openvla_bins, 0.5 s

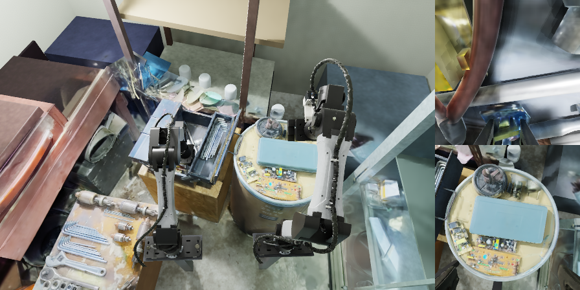R 279 -41 823, 2 4 100, 100 -1 -2, 93. L -125 87 1253, 25 54 81, 10 -84 53, 25. Camera 1135, -1 -53 -85

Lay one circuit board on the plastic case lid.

128 128 128 128 128 128 255 124 111 104 138 113 177 55
